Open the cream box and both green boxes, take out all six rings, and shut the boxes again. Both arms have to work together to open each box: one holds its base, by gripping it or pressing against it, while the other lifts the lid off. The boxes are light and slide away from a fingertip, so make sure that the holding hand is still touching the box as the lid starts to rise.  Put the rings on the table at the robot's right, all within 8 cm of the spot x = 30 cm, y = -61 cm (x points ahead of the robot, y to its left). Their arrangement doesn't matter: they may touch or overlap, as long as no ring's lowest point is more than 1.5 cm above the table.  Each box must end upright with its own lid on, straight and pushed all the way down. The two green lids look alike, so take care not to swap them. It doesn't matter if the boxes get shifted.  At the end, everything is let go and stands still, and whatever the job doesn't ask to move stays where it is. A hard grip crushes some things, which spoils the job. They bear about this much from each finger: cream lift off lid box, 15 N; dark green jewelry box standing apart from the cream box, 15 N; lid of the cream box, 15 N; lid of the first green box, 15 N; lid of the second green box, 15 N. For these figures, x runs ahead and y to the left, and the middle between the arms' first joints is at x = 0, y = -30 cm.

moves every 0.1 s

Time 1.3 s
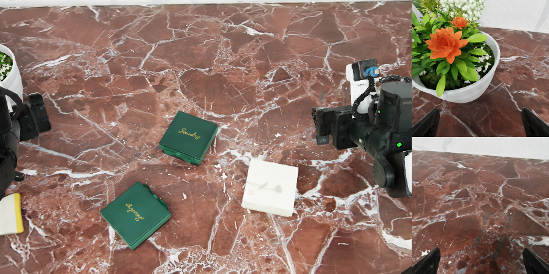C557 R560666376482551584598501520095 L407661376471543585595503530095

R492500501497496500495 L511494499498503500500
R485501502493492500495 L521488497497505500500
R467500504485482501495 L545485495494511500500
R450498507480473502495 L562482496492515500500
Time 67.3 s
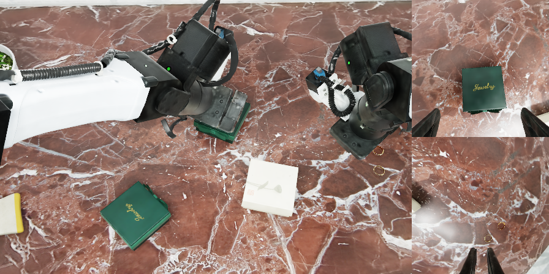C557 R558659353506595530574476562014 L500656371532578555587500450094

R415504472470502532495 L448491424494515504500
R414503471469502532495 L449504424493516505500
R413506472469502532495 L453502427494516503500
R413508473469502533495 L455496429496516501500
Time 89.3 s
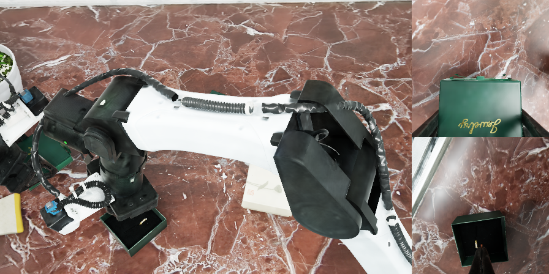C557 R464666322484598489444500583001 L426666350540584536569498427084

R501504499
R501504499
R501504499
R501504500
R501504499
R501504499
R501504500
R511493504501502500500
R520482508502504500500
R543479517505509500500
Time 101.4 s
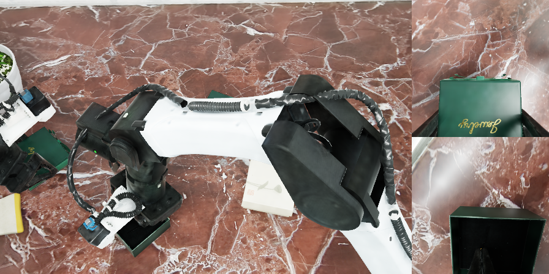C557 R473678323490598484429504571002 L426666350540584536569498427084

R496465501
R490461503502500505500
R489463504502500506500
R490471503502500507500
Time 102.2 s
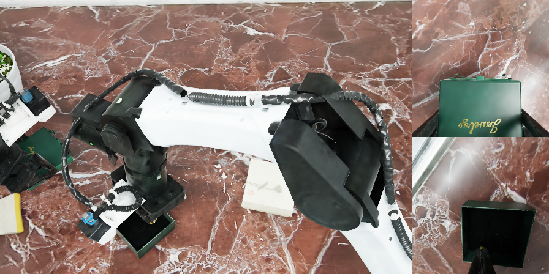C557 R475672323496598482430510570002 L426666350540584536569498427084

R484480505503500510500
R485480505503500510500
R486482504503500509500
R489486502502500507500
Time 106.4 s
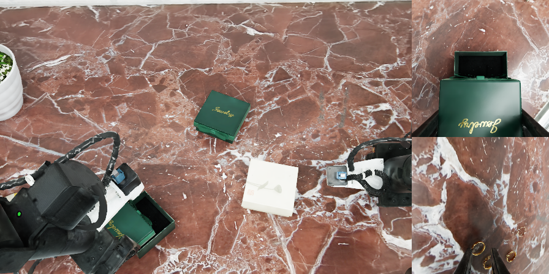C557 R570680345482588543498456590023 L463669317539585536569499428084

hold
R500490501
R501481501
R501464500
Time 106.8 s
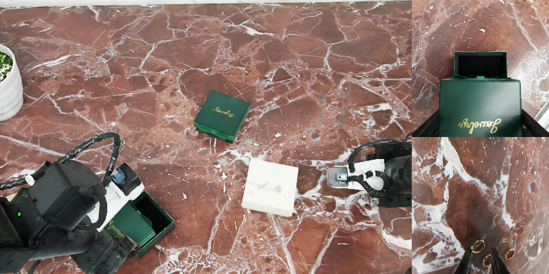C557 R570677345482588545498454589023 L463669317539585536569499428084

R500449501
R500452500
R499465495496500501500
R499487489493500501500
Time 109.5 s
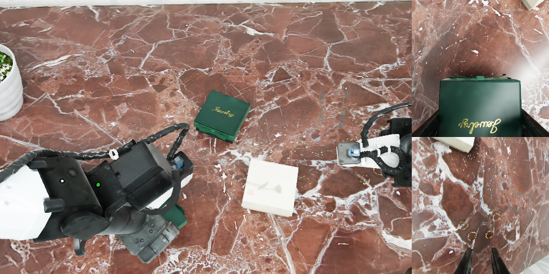C557 R570662346482588544498455589023 L476669323523591534566511426084

L499495505502498501500
L500495505502498500500
L500495505502498501500
L500495505
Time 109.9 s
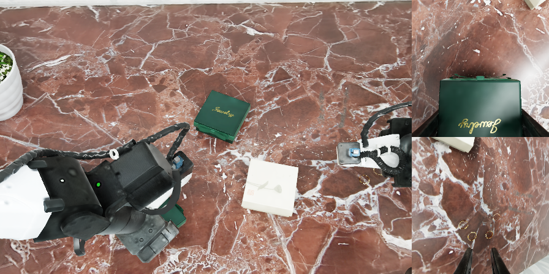C557 R570662346482588544498455589023 L476669323522591535567512426084

L501496504
L500498502
hold
L500503500
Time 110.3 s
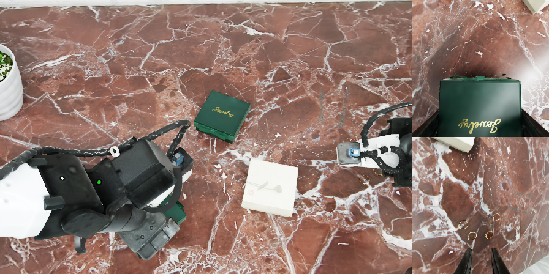C557 R570662346482588544498455589023 L476668324522591536567513427084

L500506500
L501508500
L501510500
L500510500
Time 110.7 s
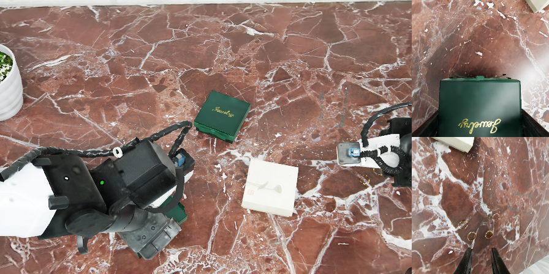C557 R570662346482588544498455589023 L476669324521591536567513427084

L499512499
L496510499
L494509500
L492507500
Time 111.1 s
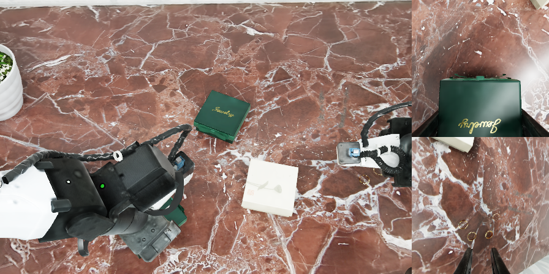C557 R570662346482588544498455589023 L476671324521591536567513427084

L490505500
L489503500
L490501500
L490501499500502498500
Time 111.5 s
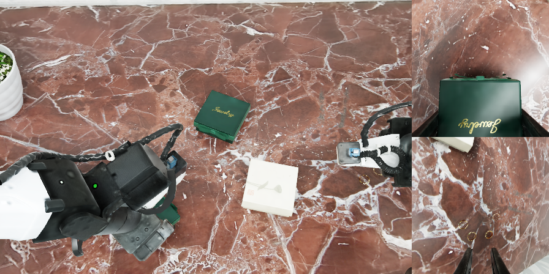C557 R570662346482588544498455589023 L473672325520591537569514429084

L491502498500503498500
L491502497500503499500
L493502497500503498500
L496502498499503498500
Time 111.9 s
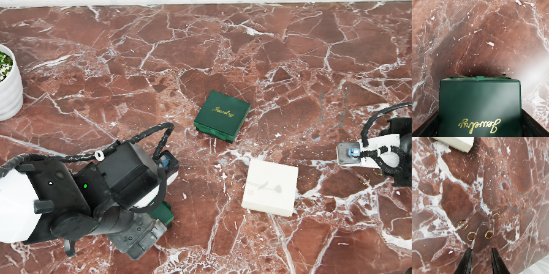C557 R570662346482588544498455589023 L470672325520590538569514429084

L497503497499503499500
L499503497499503499500
L500502496499503499500
L500503496499503499500
L500503496499503499500
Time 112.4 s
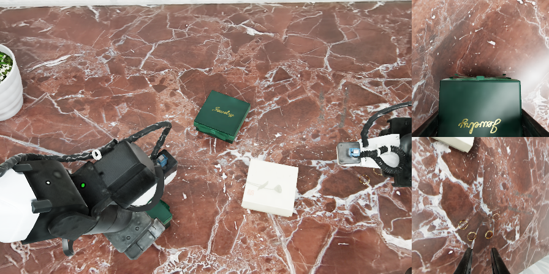C557 R570662346482588544498455589023 L470672325520591537569514429084

L500502497499503499500
hold
hold
hold
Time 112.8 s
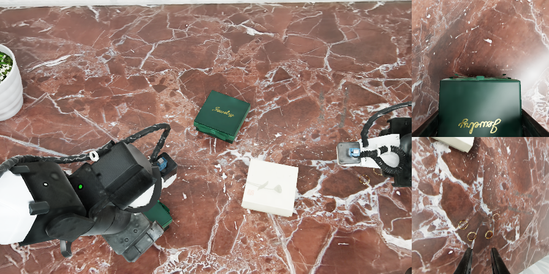C557 R570662346482588544498455589023 L470672324522591536567513427084

hold
hold
L498501500
L497503500500499499500
L495504500500500497500
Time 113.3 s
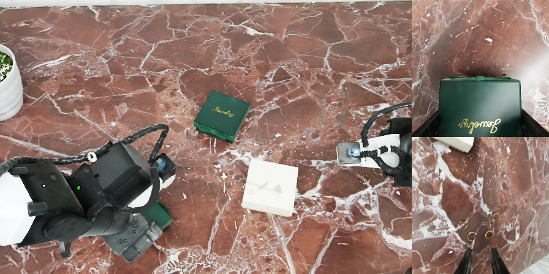C557 R570662346482588544498455589023 L469673324522591536567512427084

L495505500500500496500
L497504501501500494500
L499504501501501493500
L501504501500501492500
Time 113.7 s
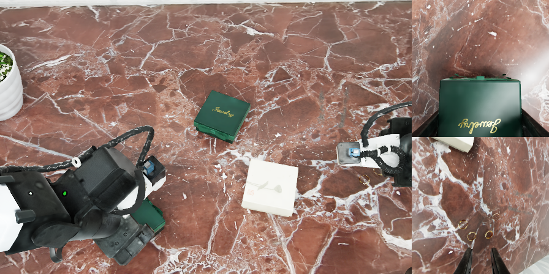C557 R570662346482588544498455589023 L466675324526590536568509428084

L502504501500501490500
L504503501500501488500
L505503501501501487500
L506501501501501490500
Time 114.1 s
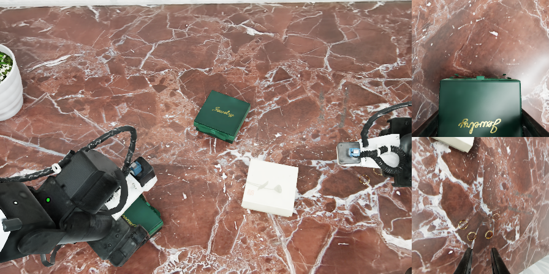C557 R570662346482588544498455589023 L466677324535586536570501428084

L506500501501502494500
L506499501500502497500
L504498501
L503499501
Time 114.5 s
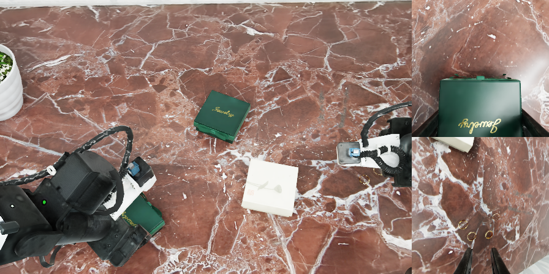C557 R570662346482588544498455589023 L466677324538585536569500428084

L503499501
L502499501
L502499501
hold
hold
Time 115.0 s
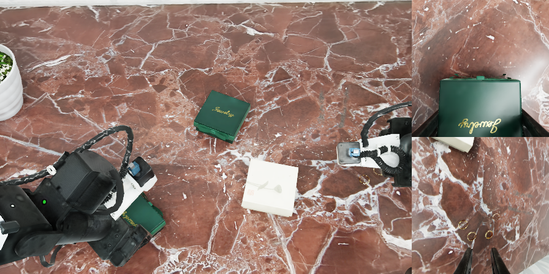C557 R570662346482588544498455589023 L467677324539585536569499427084

hold
L501499501
L501498501
L501498501
L501500501
L501501501
L501503501
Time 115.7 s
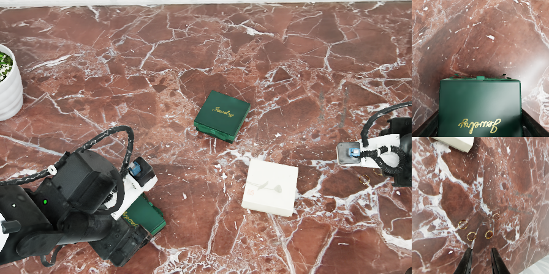C557 R570662346482588544498455589023 L467677324539585536569499427084

L501504501
L500503500
L499503499
L498503498500500500511
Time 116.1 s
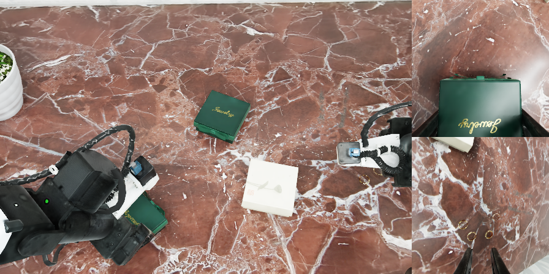C557 R570662346482588544498455589023 L468677325540584536569499427086

L498503498500499500511
L498504498500500501507
L497504497
L496504497
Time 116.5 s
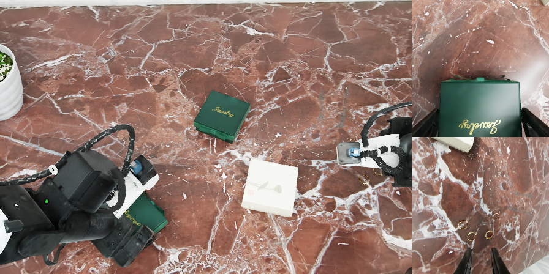C557 R570662346482588544498455589023 L468677325540584537569499427094

L497504497
L498501498
L499497499
L499491499
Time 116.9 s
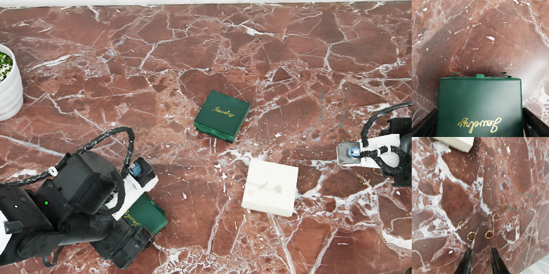C557 R570662346482588544498455589023 L467678324539585536569499427094

L499486499
R494502501495501502495 L501475501500498499500
R488503503490502504495 L502466503500497499500
R474506507478505509495 L520457508501491499500
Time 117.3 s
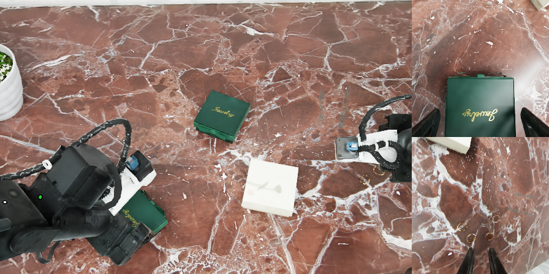C557 R569663348480590539500460592019 L468671325540584537569499428094

R462508508467508513495 L536454511502485499500
R455511507459510516495 L555467516502480499500
R453512501455513518495 L562482523502474499500
R449511494452514520495 L565494528503470499500
